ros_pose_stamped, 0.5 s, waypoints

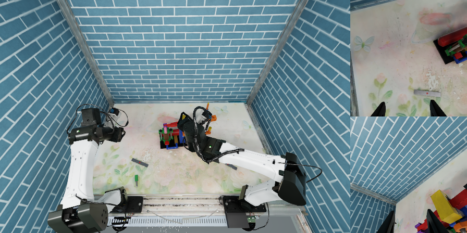R 326 -15 325, 97 15 -17, -3 -64 -76, 39. L 280 322 260, 59 -15 -79, -25 -97 0, 53. Camera -123 35 861, 64 0 -77, 0 -100 -1
right_pose: {position: {x: 0.3258, y: -0.0146, z: 0.3252}, orientation: {x: -0.712, y: 0.276, z: -0.560, w: 0.320}}
right_gripper: {position: 0.0386}
left_pose: {position: {x: 0.2798, y: 0.3217, z: 0.2597}, orientation: {x: 0.939, y: -0.120, z: 0.320, w: 0.040}}
left_gripper: {position: 0.0532}

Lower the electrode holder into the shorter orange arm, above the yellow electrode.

right_pose: {position: {x: 0.4742, y: -0.0334, z: 0.2712}, orientation: {x: -0.866, y: 0.051, z: -0.477, w: 0.140}}
right_gripper: {position: 0.0383}
left_pose: {position: {x: 0.2799, y: 0.3218, z: 0.2599}, orientation: {x: 0.939, y: -0.119, z: 0.321, w: 0.040}}
left_gripper: {position: 0.0539}
